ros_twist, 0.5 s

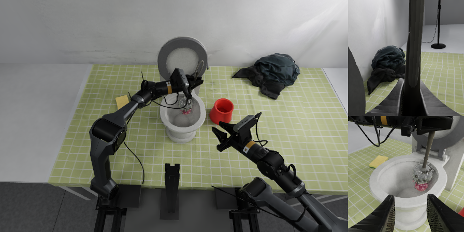R 193 -143 291, 74 60 -31, 62 -78 0, 33. L 405 -81 316, 32 -95 -4, -94 -31 -11, 9. Camera -173 29 934, 54 0 -84, 1 -100 1

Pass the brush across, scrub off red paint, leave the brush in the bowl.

right_twist: {linear: {x: 0.000, y: 0.000, z: 0.000}, angular: {x: 0.00, y: 0.00, z: 0.00}}
right_gripper: {position: 0.034}
left_twist: {linear: {x: -0.002, y: -0.005, z: -0.004}, angular: {x: 0.01, y: -0.01, z: 0.01}}
left_gripper: {position: 0.000}
